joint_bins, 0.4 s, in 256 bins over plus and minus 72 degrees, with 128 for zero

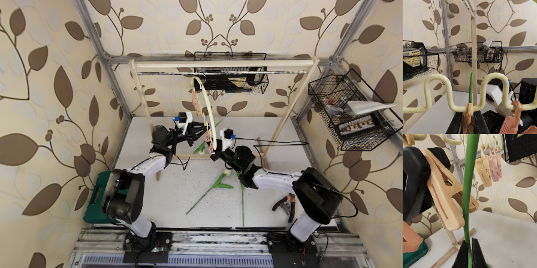R joints 44 99 50 53 -3 16, 362 49 255, 69 72 8, 71 -65 -28, 4. L joints -16 92 55 60 59 -18, 361 61 344, 24 -95 20, -97 -26 -4, 13. Camera -131 76 900, 63 1 -77, 1 -100 0

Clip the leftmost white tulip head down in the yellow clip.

128 128 129 131 128 129 0 128 128 128 128 128 128 22
